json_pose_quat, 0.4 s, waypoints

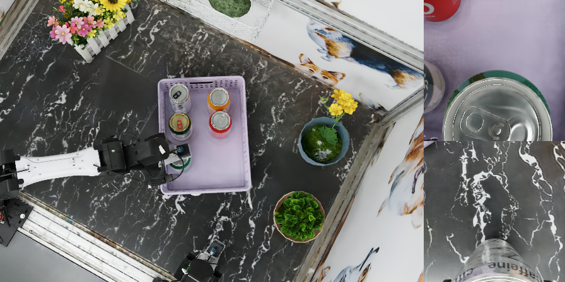R 145 -314 128, 53 -3 -85, -6 -100 0, 58. L 340 -95 101, 34 -40 -85, -76 -65 0, 87. Camera 216 -291 1483, 16 9 -98, 47 -88 0
{"right": {"position": [0.145, -0.314, 0.128], "rotation": [0.008, 0.960, -0.029, 0.278], "gripper": 0.058}, "left": {"position": [0.340, -0.095, 0.101], "rotation": [0.116, 0.873, -0.403, 0.249], "gripper": 0.087}}

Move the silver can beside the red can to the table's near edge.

{"right": {"position": [0.144, -0.315, 0.112], "rotation": [0.011, 0.962, -0.038, 0.272], "gripper": 0.017}, "left": {"position": [0.351, -0.109, 0.090], "rotation": [0.121, 0.869, -0.401, 0.264]}}
